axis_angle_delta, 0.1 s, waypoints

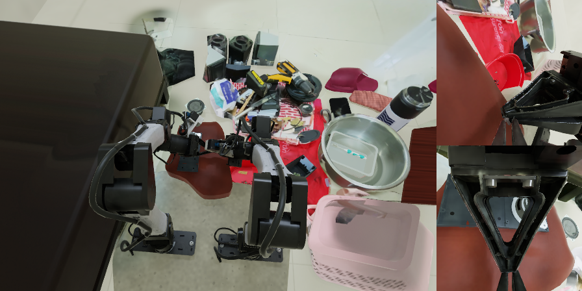R 289 -10 180, 27 77 -58, 93 -5 36, 3. L 285 15 187, 14 -86 -49, -33 -50 80, 4. Camera -96 -40 917, 48 3 -88, 7 -100 0

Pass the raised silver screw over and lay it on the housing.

right position: 0.0 0.0 0.0; rotation: 0.47 -0.84 -0.26 0.1; gripper: 0.3
left position: 0.0 0.0 0.0; rotation: 0.74 -0.67 -0.03 0.8; gripper: 0.2
